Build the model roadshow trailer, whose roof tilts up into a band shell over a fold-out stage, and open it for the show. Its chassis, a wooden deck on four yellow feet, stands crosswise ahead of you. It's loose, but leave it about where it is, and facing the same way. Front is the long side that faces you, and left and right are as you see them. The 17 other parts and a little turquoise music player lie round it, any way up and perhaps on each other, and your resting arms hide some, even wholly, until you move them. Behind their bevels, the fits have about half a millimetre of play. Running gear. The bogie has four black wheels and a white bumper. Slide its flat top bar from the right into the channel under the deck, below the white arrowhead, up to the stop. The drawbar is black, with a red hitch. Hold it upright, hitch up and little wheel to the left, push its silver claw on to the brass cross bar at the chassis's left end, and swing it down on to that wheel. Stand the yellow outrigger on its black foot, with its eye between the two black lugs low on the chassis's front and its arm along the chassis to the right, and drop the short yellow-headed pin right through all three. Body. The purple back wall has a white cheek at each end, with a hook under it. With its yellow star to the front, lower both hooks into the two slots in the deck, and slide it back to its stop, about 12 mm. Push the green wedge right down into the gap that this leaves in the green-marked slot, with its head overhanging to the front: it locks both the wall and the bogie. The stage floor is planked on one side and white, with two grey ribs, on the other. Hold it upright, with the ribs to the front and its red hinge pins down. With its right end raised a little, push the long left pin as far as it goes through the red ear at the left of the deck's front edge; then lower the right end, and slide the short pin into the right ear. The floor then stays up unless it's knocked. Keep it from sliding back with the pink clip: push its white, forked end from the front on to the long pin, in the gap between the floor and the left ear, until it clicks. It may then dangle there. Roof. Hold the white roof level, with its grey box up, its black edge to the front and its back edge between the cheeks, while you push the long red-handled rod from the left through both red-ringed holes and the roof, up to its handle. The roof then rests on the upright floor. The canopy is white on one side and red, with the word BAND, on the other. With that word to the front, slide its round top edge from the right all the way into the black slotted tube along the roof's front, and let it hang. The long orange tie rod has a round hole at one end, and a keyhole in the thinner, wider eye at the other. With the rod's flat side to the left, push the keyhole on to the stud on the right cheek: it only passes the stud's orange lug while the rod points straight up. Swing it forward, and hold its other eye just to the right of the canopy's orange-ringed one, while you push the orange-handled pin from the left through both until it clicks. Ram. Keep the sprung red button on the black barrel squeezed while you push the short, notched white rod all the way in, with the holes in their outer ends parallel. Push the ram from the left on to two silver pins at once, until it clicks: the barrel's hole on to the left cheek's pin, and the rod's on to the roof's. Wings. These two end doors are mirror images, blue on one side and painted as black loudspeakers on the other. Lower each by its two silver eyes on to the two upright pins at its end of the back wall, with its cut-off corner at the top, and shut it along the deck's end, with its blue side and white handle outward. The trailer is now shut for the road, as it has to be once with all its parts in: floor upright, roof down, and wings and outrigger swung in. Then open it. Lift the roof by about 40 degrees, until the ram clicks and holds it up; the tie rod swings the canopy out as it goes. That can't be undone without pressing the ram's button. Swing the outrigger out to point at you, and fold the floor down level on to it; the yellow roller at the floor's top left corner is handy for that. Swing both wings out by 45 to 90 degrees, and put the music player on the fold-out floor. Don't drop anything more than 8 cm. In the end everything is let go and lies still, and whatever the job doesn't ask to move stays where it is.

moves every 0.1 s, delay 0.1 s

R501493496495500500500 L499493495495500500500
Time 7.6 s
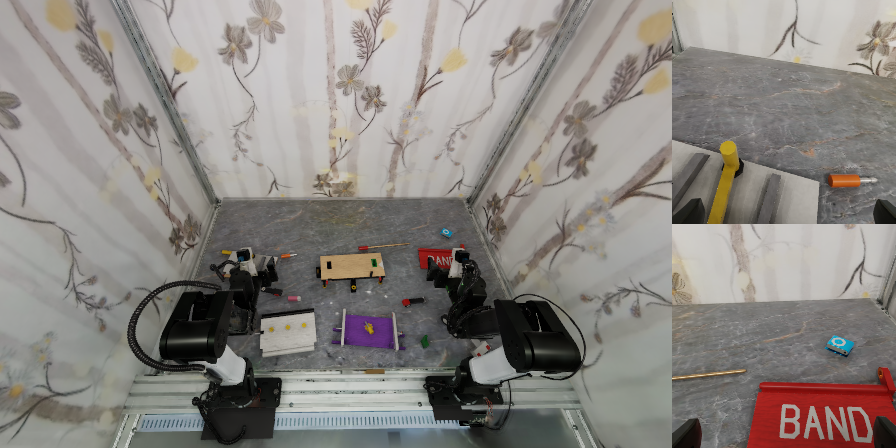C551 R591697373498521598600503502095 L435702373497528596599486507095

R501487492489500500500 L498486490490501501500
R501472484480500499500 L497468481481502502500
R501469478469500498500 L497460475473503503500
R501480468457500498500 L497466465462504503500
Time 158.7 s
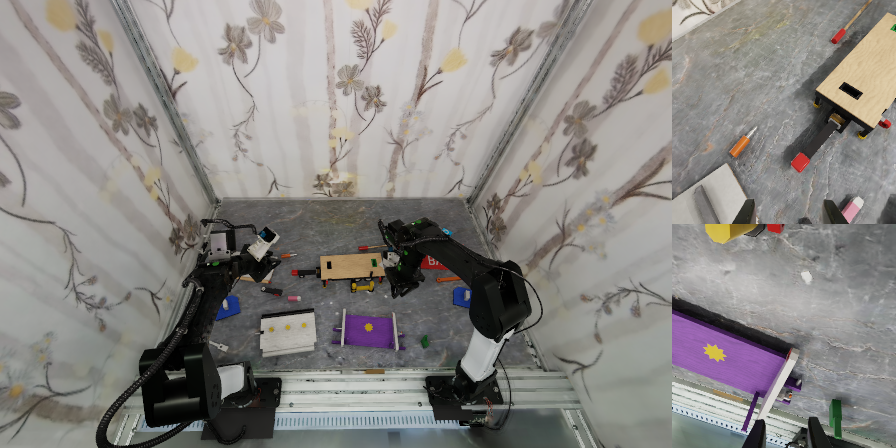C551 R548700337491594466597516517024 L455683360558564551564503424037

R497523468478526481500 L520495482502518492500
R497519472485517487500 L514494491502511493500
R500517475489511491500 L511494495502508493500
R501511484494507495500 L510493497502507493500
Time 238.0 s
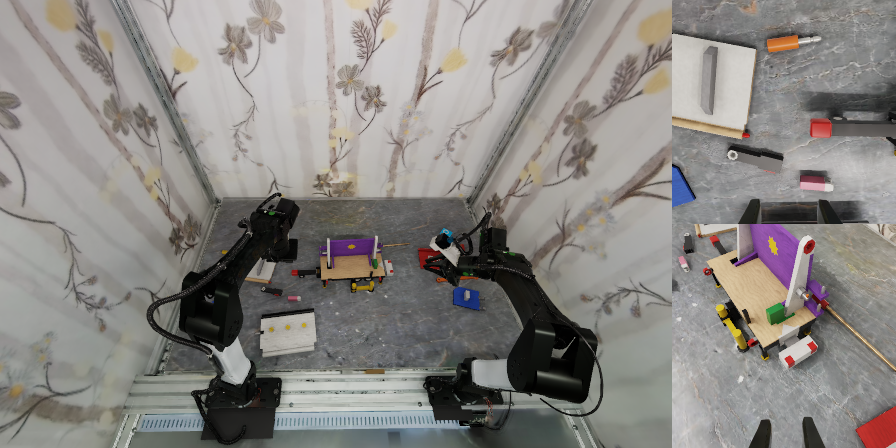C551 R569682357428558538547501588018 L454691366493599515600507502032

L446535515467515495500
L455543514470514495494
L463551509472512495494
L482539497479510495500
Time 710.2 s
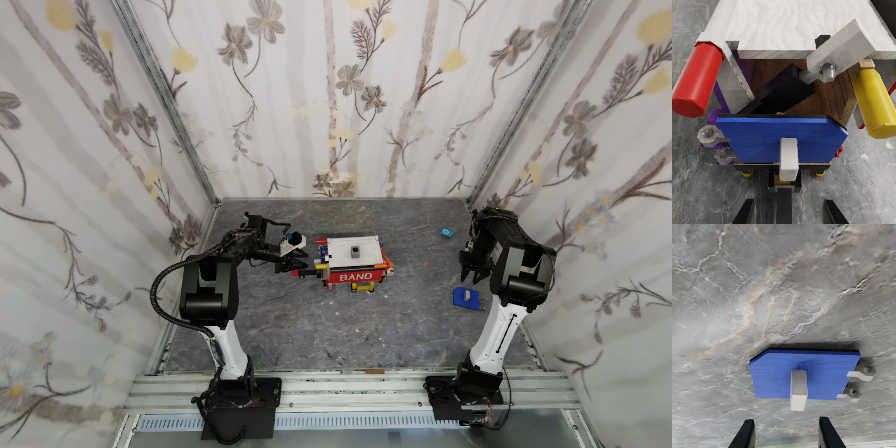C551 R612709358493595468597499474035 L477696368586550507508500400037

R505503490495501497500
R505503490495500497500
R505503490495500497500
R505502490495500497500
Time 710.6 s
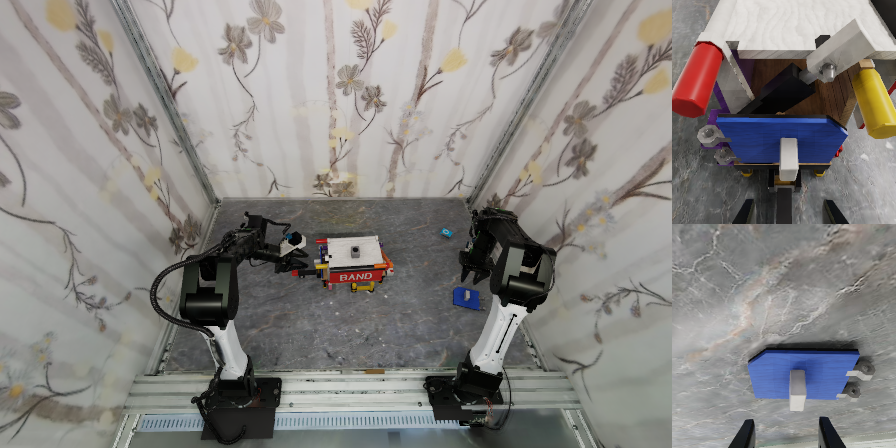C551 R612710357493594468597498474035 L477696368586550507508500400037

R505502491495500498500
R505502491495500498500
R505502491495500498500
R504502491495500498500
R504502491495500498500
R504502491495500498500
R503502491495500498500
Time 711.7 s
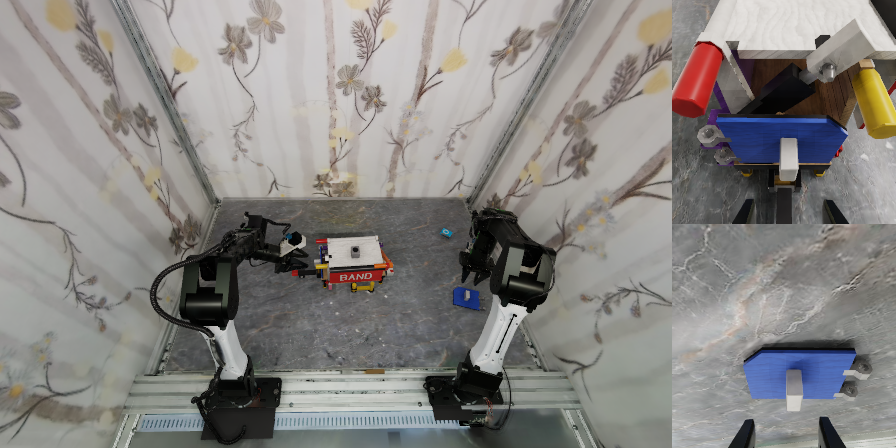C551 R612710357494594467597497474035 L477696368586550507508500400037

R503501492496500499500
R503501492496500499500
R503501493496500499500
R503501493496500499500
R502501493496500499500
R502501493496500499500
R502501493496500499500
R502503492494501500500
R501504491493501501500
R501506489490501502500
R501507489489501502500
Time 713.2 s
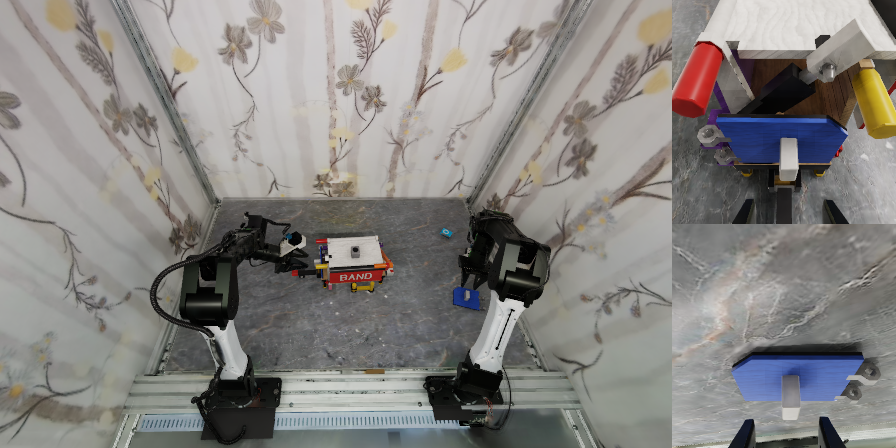C551 R613713354492590457597496474035 L477696368586550507508500400037

R502501491492500501500
R501500492493500501500
R501498493495500500500
R501498494496500500500
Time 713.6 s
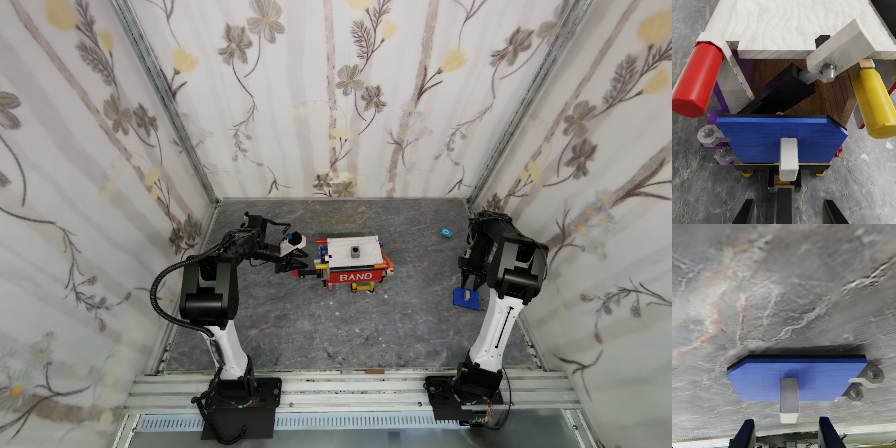C551 R613714353491588454596496474035 L477696368586550507508500400037

R501498494496500500500
R501498494496500500500
R501498494496500500500
R501498494496500500500
R501498494496500500500
R502499495496500500500
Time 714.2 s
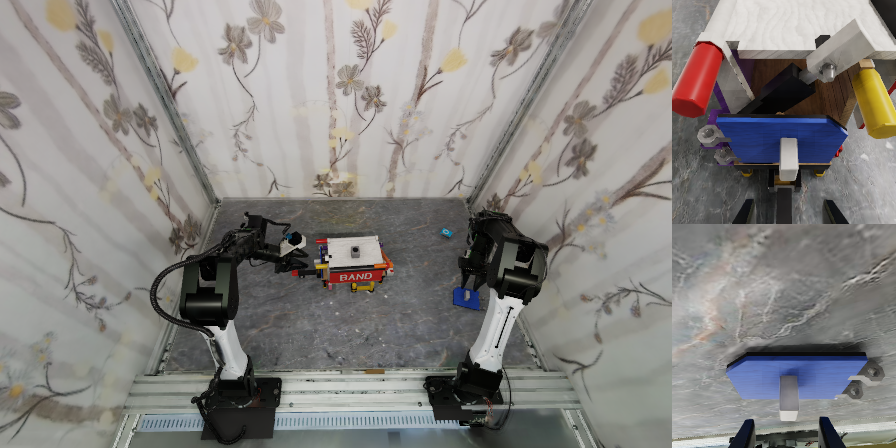C551 R613714353491588453596496474035 L477696368586550507508500400037

R502499497
hold
hold
hold
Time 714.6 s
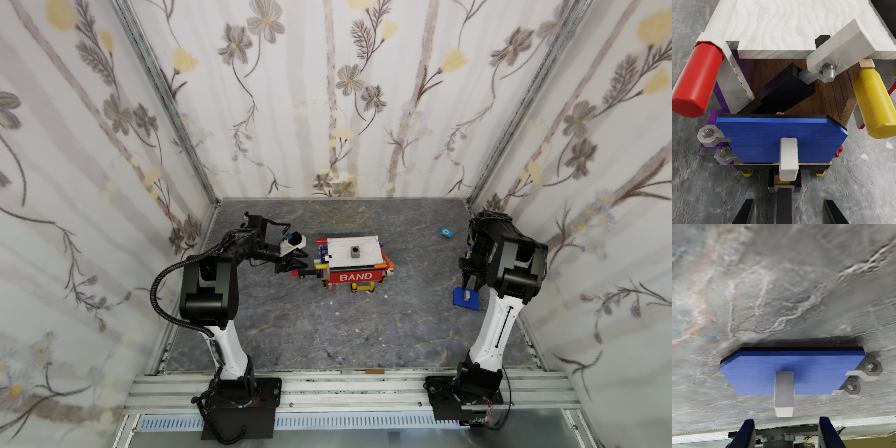C551 R613714352491587451596496474035 L477696368586550507508500400038

R499505498
R499508496
R498511495
R499511496
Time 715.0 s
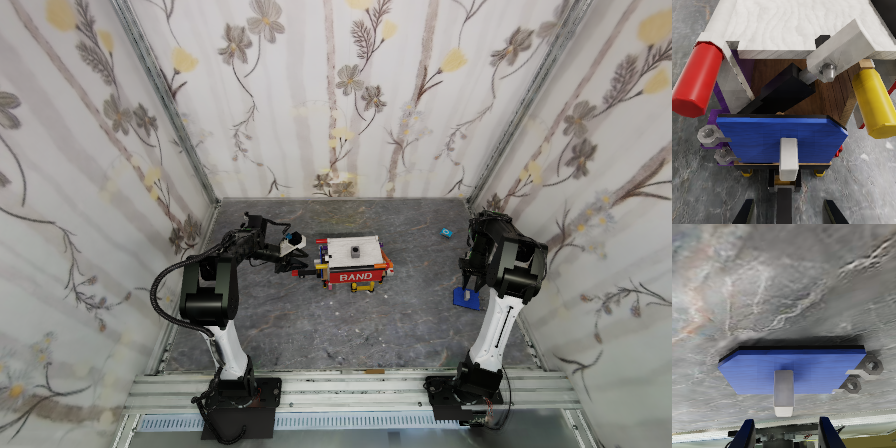C551 R613714351490586450596496474035 L477696368586550507508500400038

R499511498
R499511499
R499512498
R499510499
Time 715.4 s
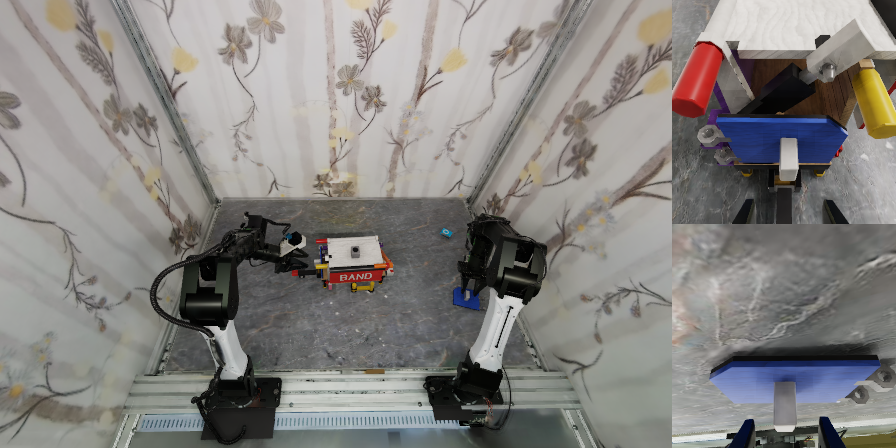C551 R613716350490585449596496474035 L477696368586550507508500400038

R500508500
R500506501
R500504501
R500503501
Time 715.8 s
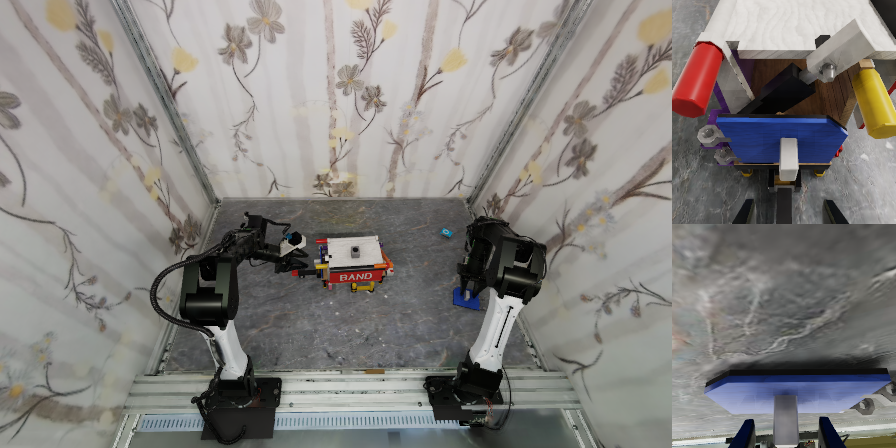C551 R612718349490585449596496474035 L477696368586550507508500400038

R500503501
R500502500
R500502500
R500502500
R500502501
R500502501
hold
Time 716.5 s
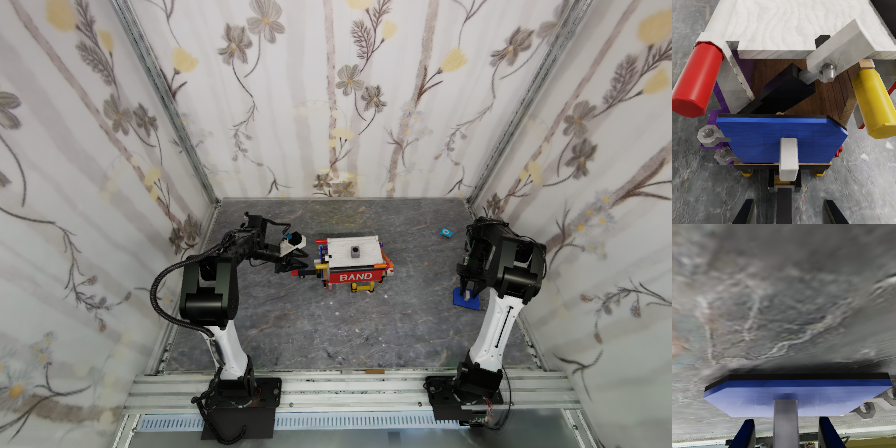C551 R612719349490585449596495474035 L477696368586550507508500400038

hold
hold
R500500501502500500481
R500499501502500500481
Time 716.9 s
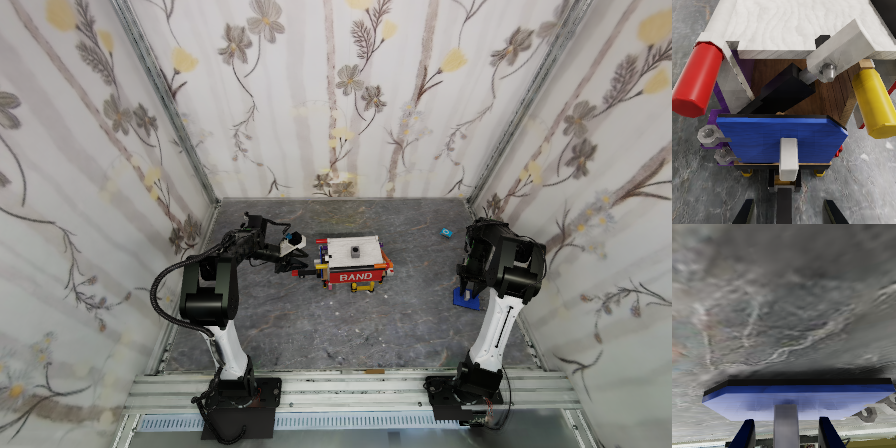C551 R612720349490586449596495474027 L477696368586550507508500400038

R500498501502500500490
R500497501
R500496501
R500496502
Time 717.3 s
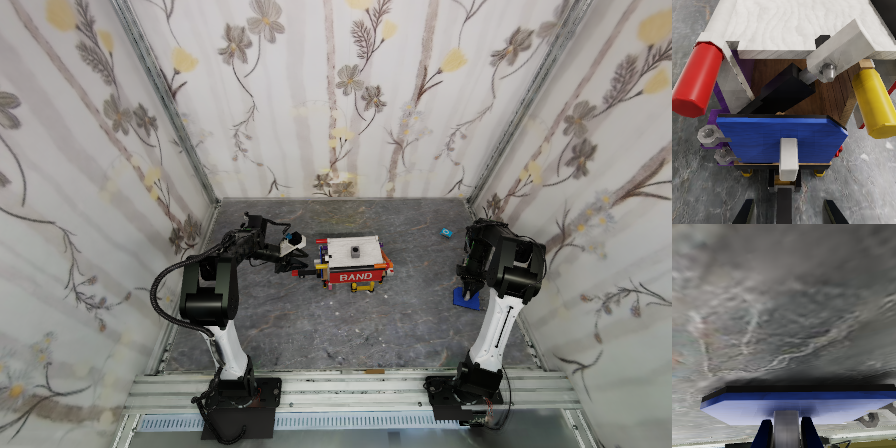C551 R612720349490586449596495474017 L477696368586550507508500400038

R500496502
R500496502
R500496502
R500495502
R500496502
R500496502502500500483
R500496502502500500483
R500496502501500500488
R500496502502500500488
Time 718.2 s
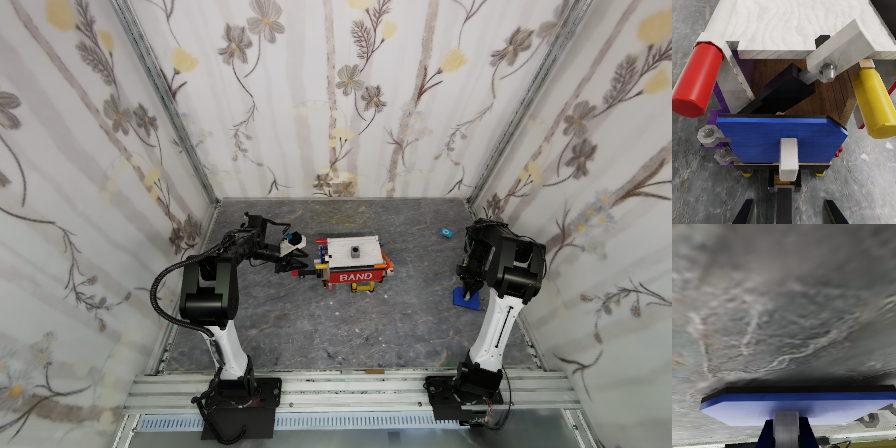C551 R612720349490586450596495474013 L477696368586550507508500400038

R500496502501500500488
R500491501
R500486501
R500476501
R500467501
R500470500
R499478498
R498487495
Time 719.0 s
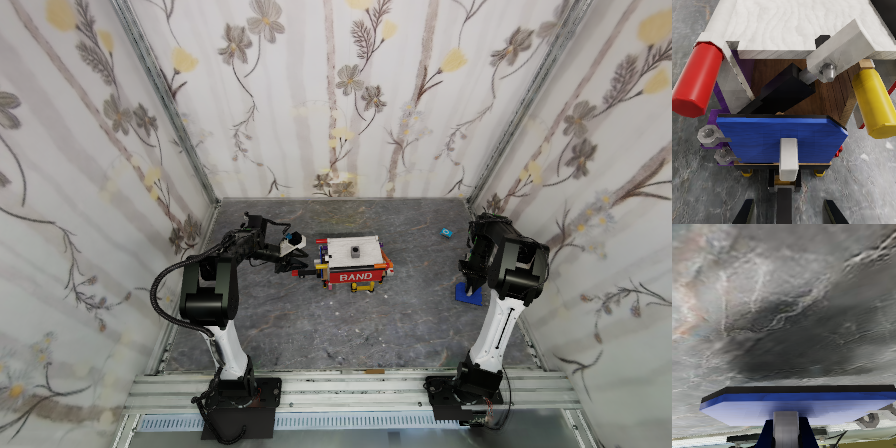C551 R613714351491587452596495474013 L477696368586550507508500400038

R499492496
R499493497
R499493498
R499494498
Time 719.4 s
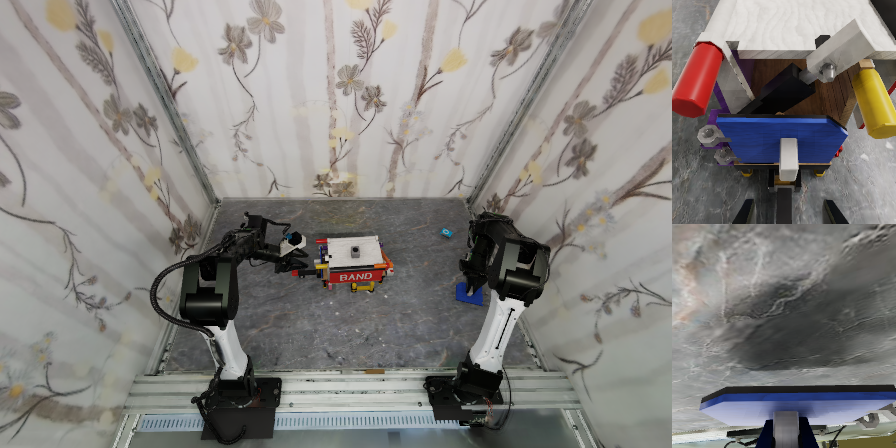C551 R613713350491587451596495474013 L477696368586550507508500400038

R499494498
R499494498
R499494498
R499494498
R499494499
R500495500
R500496500
R500497500
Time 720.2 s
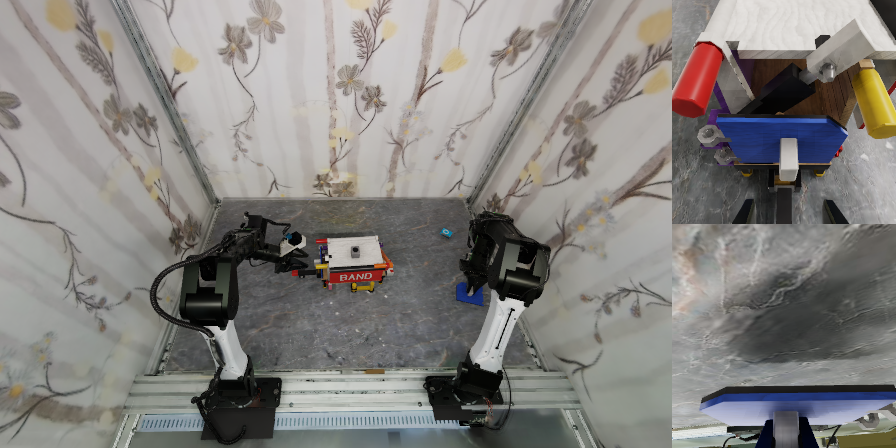C551 R612712349491586450596495474013 L477696368586550507508500400038

R500498500
R500498501
R500498501
R500498501
R500498501
R500498501
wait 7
R489492505509490507490
R479484510516481514490
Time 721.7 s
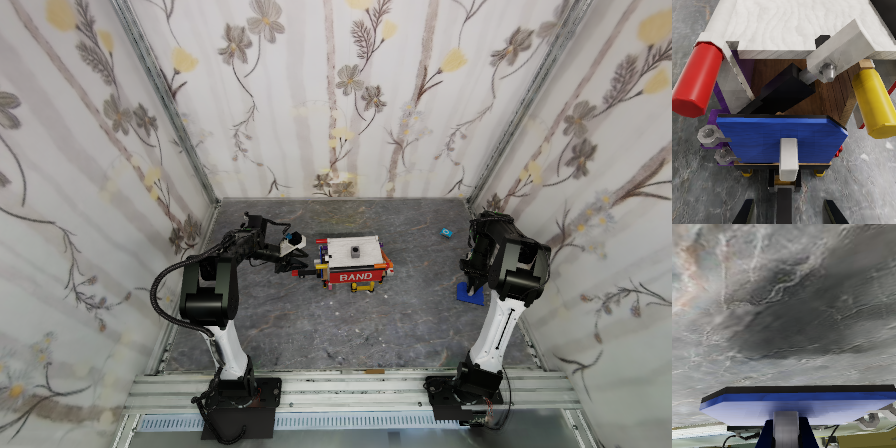C551 R612711349491587451597496475013 L477696368586550507508500400038

R469482515524473521490
R463486519527468525490
R459495521528465527490
R459500523528464528490
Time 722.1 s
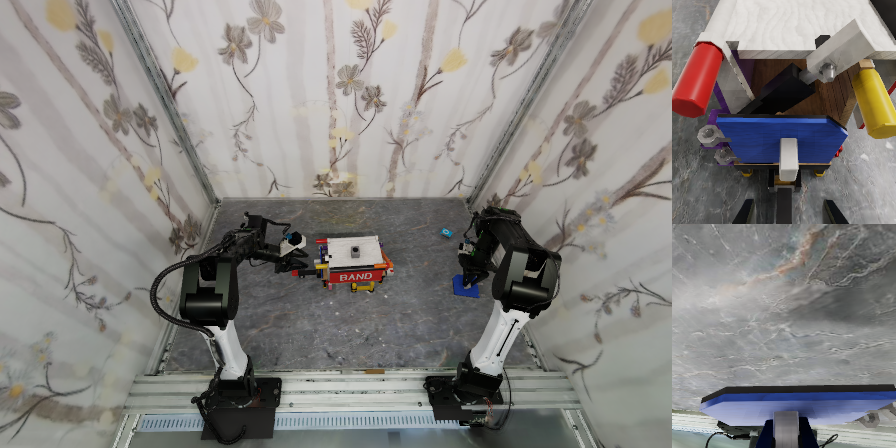C551 R604702352483594469598518501013 L477696368586550507508500400038

R458501525530463529490
R457499527531463529490
R455497527533463529490
R454495528533463530490
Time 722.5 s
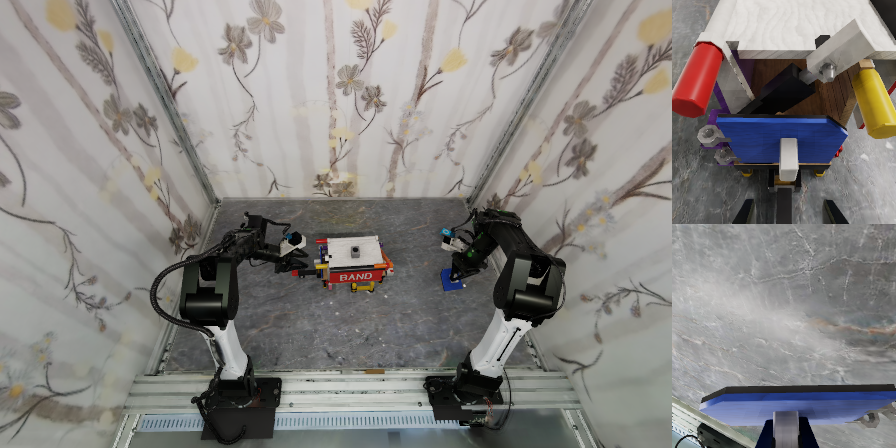C551 R595701356468593483587536534013 L477696368586550507508500400038

R453495527534463530490
R452494527534463531490
R450494526534463531490
R448494525534464531490
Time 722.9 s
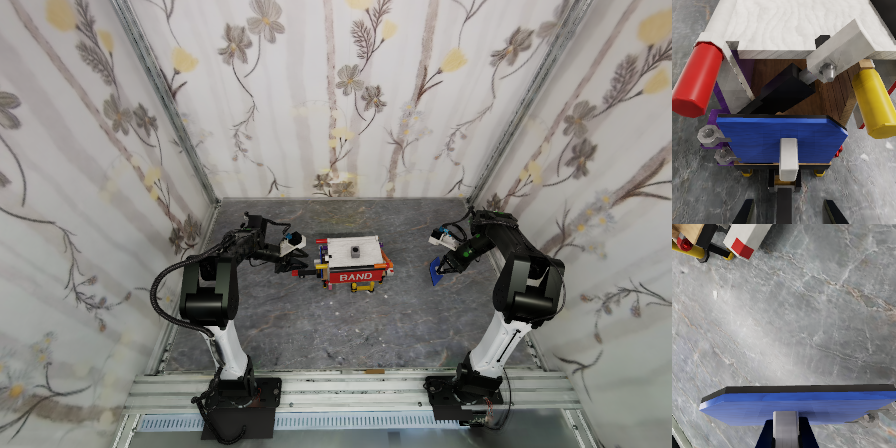C551 R584698362448585494558540570013 L477696368586550507508500400038

R447496525533464532490
R447497527533464532490
R445496529533465532490
R442495527533466532490
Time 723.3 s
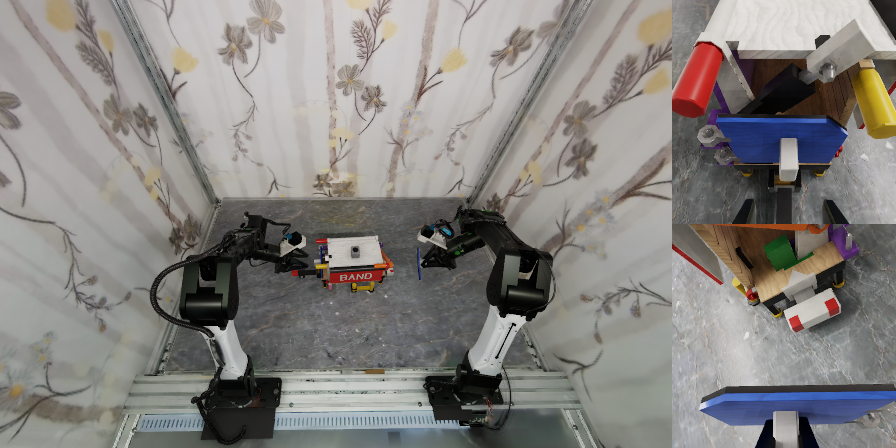C551 R569696369427568494514524596013 L477696368586550507508500400038

R443496520526473527490
R447499514519480523490
R459501508511489516490
R470502507507494512490
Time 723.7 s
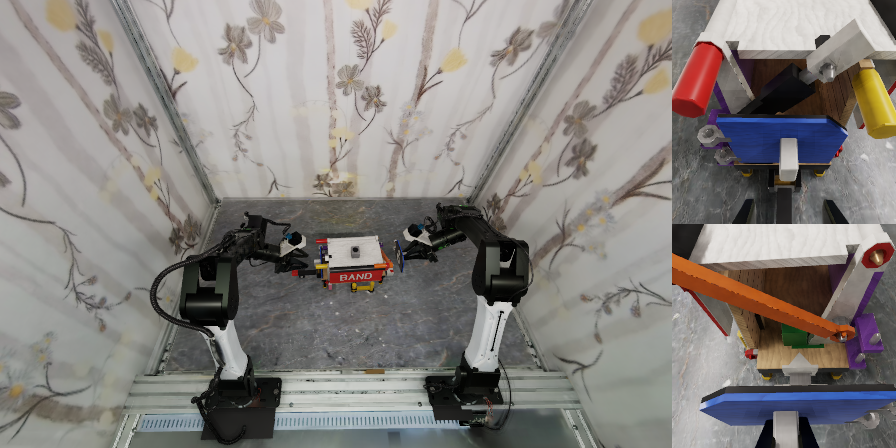C551 R553694373418555487487504599013 L477696368586550507508500400038

R482505507504498508490
R488506507503499507490
R492507506501500506490
R492507505501500506490
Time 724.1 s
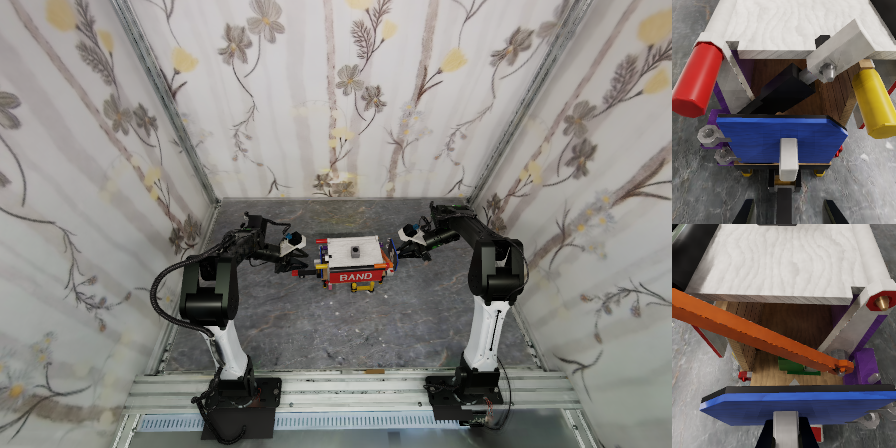C551 R551694373416553487485501599013 L477696368586550507508500400038

R492507504500500506490
R492507504500500505490
R493508503500500505490
R493508503500500505490
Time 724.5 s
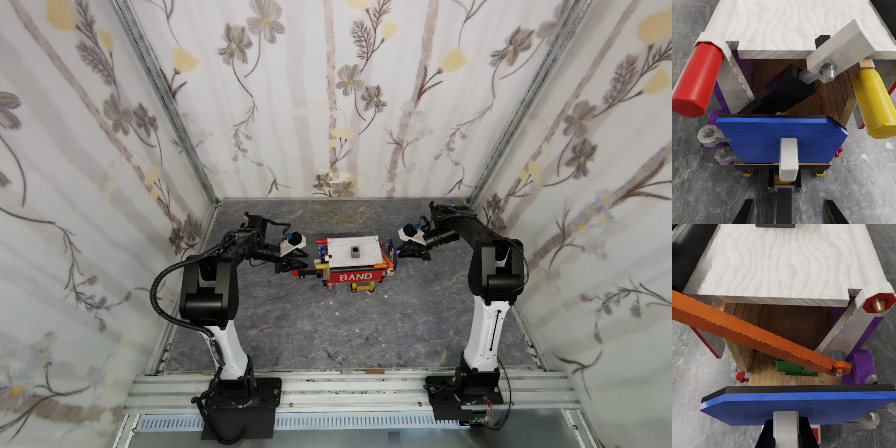C551 R551694374416553488485500599013 L477696368586550507508500400038

R493508503500500505490
R492508502499500505490
R493508502499500505490
R493507502499499505490
